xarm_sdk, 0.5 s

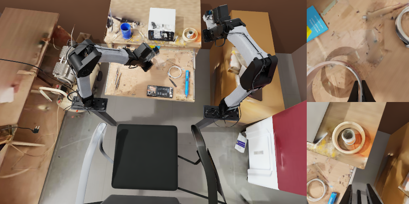R 392 -256 198, 47 17 -87, 34 -94 0, 23. L 281 49 43, 35 -42 -84, -77 -64 0, 7. Camera -267 4 985, 30 1 -95, 7 -100 1
right.set_servo_cartesian([391.5, -256.4, 198.5, -179.7, -29.9, 19.9])
right.set_gripper_position(206)
left.set_servo_cartesian([281.0, 48.8, 43.5, 179.8, -33.1, -49.8])
left.set_gripper_position(66)

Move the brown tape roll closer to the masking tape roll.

right.set_servo_cartesian([391.5, -256.4, 198.6, -179.7, -30.0, 19.9])
right.set_gripper_position(207)
left.set_servo_cartesian([283.8, 27.8, 33.9, 179.8, -35.3, -50.0])
left.set_gripper_position(0)
